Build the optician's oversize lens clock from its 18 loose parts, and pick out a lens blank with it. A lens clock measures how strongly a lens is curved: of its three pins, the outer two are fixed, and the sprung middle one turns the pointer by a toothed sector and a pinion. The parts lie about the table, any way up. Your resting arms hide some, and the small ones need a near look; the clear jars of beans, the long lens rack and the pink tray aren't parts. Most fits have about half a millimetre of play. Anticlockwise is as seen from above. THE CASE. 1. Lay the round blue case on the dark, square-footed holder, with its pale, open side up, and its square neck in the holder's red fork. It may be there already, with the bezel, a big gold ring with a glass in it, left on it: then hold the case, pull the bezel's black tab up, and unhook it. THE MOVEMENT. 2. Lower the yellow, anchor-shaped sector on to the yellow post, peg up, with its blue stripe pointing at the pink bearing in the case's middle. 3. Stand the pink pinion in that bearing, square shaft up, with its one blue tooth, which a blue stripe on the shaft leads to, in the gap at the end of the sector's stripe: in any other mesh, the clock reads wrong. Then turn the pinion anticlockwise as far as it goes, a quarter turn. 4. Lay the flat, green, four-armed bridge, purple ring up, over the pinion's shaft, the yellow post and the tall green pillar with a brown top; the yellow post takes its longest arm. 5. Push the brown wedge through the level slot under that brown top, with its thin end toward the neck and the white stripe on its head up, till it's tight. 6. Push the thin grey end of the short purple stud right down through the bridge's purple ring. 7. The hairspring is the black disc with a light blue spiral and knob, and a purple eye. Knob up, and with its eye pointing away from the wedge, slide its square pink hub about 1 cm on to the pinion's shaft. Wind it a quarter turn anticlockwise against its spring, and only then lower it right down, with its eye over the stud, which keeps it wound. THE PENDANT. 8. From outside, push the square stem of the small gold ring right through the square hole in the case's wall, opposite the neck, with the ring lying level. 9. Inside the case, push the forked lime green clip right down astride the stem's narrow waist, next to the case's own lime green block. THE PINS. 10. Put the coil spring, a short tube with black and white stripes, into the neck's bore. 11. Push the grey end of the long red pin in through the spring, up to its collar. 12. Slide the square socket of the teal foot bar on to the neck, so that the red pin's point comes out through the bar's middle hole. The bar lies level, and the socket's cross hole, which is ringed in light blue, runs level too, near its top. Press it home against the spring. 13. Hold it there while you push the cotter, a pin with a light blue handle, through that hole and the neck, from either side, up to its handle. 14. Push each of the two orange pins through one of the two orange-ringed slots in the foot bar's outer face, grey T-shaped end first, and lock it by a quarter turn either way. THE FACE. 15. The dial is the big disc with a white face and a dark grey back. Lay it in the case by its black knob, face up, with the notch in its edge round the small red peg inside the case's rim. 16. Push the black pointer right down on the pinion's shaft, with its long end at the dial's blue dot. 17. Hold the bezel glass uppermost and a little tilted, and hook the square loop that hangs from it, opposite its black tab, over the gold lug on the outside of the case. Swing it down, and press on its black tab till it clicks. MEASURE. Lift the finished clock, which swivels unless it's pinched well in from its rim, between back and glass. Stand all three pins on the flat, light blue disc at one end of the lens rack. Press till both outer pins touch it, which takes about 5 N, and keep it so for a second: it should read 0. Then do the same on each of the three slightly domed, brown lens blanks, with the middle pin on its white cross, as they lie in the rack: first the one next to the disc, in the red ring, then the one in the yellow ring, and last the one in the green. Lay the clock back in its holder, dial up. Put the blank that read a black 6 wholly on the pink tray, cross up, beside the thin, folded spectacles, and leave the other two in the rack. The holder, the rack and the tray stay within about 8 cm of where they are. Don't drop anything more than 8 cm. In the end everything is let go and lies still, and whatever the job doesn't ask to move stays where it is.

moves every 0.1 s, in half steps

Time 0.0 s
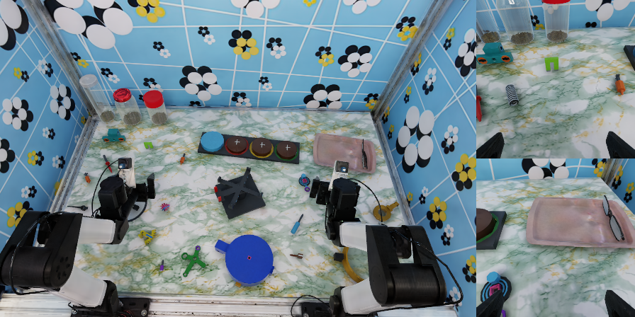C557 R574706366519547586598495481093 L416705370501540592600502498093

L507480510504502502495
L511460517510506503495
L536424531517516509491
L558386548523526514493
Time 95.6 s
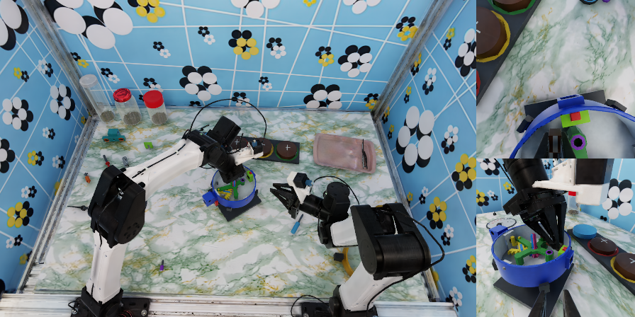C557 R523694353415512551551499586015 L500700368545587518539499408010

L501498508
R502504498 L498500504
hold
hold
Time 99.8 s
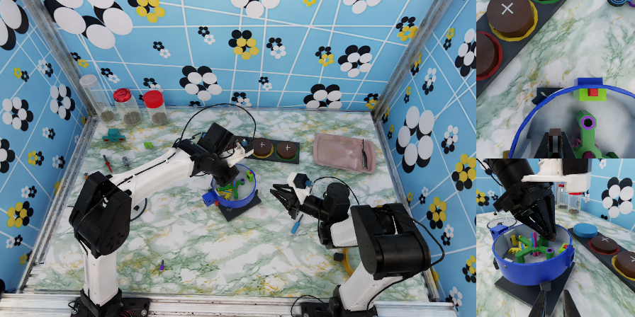C557 R523694352415513551551500586015 L494699368541586530556502417010

L487506489494502502491
L489506489494502502491
L489506489494502502491
L489506489494502502491
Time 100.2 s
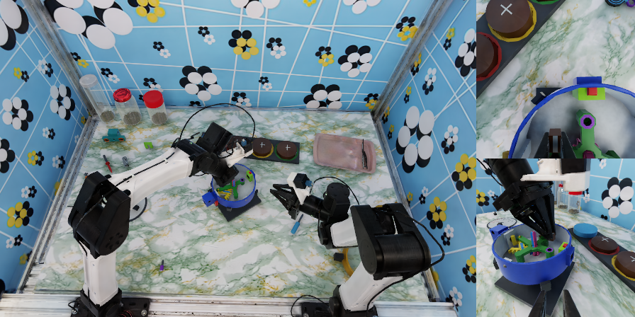C557 R523694352415513551551500586015 L494699367542586530555502417010

L491506491
L493506492
L496506494
L496506494
L498506494
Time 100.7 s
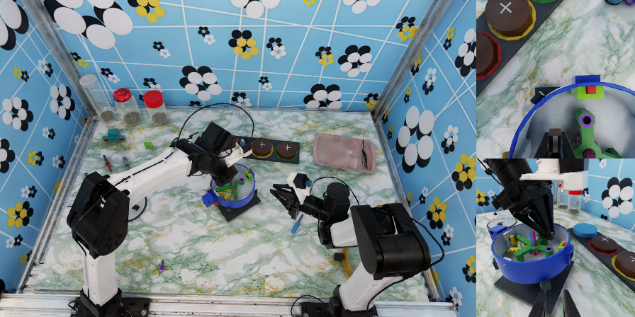C557 R523694352415513551551500586015 L493699367542586529555501416010

L498506494
L498506496
L500504496
L500504496
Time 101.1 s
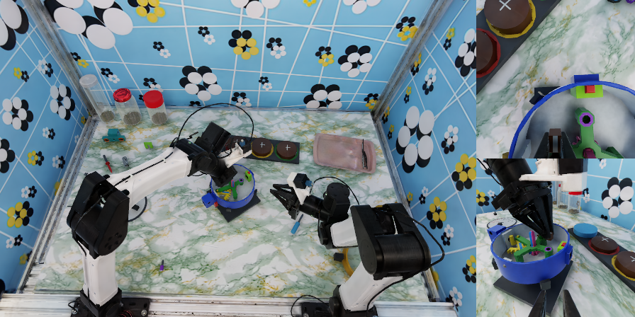C557 R523694352415513551551500586015 L493699367542586529555501416010

L500504498
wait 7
L502502498500500502514
L502502498500500502506
hold
L507494514506498496500
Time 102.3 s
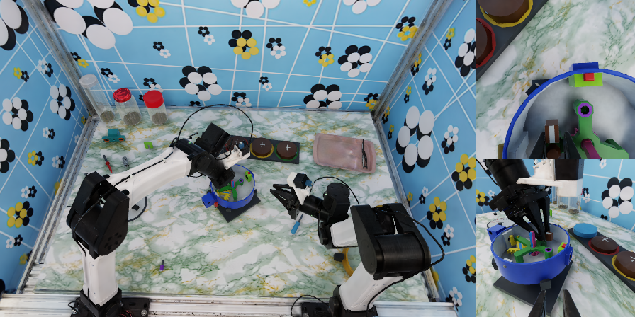C557 R523694352415513551551500586015 L491700365539588526555500417016

L509492513506500496500
L509494511506500496500
L509494511506500496500
L509494511506500496500
L509494511506500496500
L509494511506500496500
L507494512506500496500
L507494510
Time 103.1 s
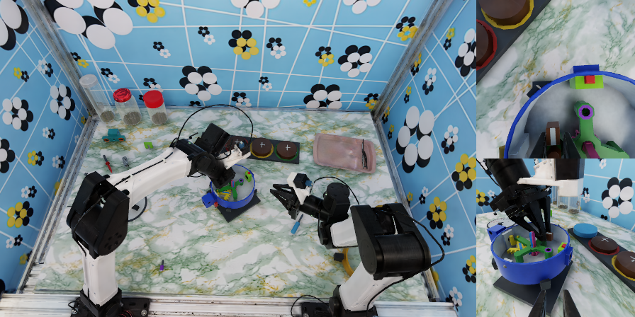C557 R523694352415513551551500586015 L492700366540588527555500417016

L507494508
L504494506
L502496504
hold
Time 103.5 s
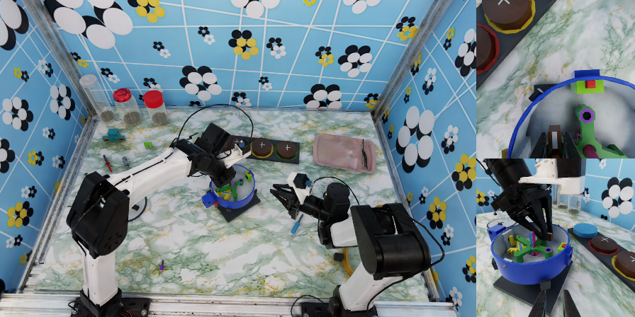C557 R523694352415513551551500586015 L492700366541587528555501417016

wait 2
L492480495
L483460487
L472438478
L464414471
L457398461500494498500
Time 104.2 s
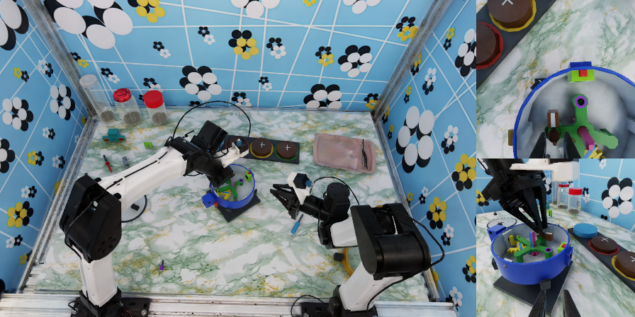C557 R523694352415513551551500586015 L489694364540587528556501417016

L452398451498490496500
L438424418484470495505
L421452388472452496505
L403500363458438501505
